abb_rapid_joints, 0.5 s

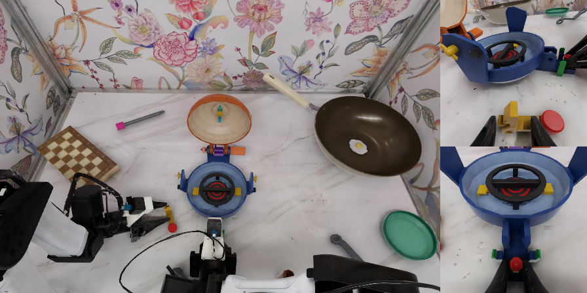R joints 80 112 56 -20 56 75, 198 13 26, 85 -2 -53, -3 -100 -1, 18. L joints -1 108 16 53 64 43, 267 149 28, 33 -90 -27, -94 -31 -13, 39. Camera 8 8 696, 58 -1 -81, 0 -100 1
T_ROB_R: MoveAbsJ [79.8,112.2,56.3,-20.3,56.1,74.8], vmax, fine, tool0;
T_ROB_R: g_MoveTo 18.2;
T_ROB_L: MoveAbsJ [-0.8,108.1,16.1,53.2,64.0,43.0], vmax, fine, tool0;
T_ROB_L: g_MoveTo 38.6;

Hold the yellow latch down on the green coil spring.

T_ROB_R: MoveAbsJ [79.9,112.0,56.3,-20.7,57.6,74.0], vmax, fine, tool0;
T_ROB_R: g_MoveTo 18.1;
T_ROB_L: MoveAbsJ [-0.6,107.1,16.8,54.5,64.8,42.9], vmax, fine, tool0;
T_ROB_L: g_MoveTo 39.6;
